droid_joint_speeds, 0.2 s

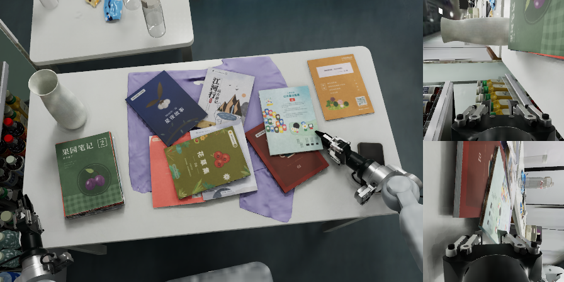R joints -67 31 17 75 -46 30 13, 532 -421 20, 82 46 -34, 29 17 94, 26. L joints 89 -59 -46 -109 57 10 7, 498 463 107, 96 20 -19, -19 -4 -98, 30. Camera 185 -4 1133, 33 -7 -94, -20 -98 0

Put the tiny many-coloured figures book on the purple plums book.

[0.06, 0.02, -0.03, -0.02, -0.01, 0.00, -0.03, 0.75, 0.00, 0.00, 0.00, 0.00, 0.00, 0.00, 0.00, 0.66]
